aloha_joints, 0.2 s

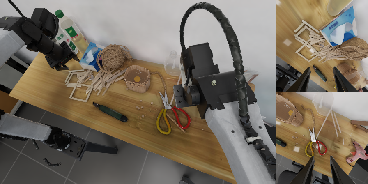R joints 28 86 77 -60 -1 3, 301 -145 174, 32 18 -93, 44 -90 -3, 40. L joints 6 91 83 -72 -1 -49, 316 346 165, 18 3 -98, 81 -58 13, 56. Camera 91 -140 651, 33 29 -90, 35 -92 -17
[0.108, 1.585, 1.449, -1.256, -0.015, -0.852, 0.60, 0.496, 1.507, 1.352, -1.042, -0.013, 0.046, 0.43]

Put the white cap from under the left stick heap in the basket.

[0.116, 1.708, 1.409, -1.187, 0.004, -1.248, 0.47, 0.491, 1.475, 1.284, -0.958, -0.019, -0.056, 0.41]
